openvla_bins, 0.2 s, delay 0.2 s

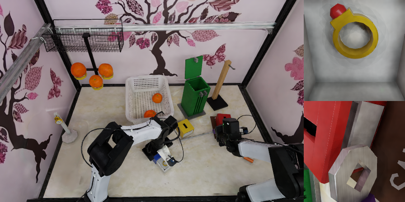R 358 159 942, 6 -11 99, 23 97 9, 24. L 28 259 885, 0 65 76, -79 47 -39, 93. Camera 873, -1 -65 -76

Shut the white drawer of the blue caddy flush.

128 128 128 128 128 128 0 128 128 128 128 128 128 231
